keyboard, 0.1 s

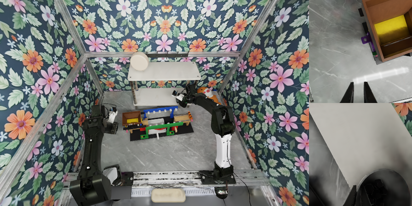R 200 810 669, -43 77 47, 47 -26 84, 7. L -248 706 370, 10 91 41, 98 -2 -20, 17. Camera 908, 0 78 63, 100 0 0

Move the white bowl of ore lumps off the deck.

R> a1 r3 s3 x7 L> r2 s1 e1 x1
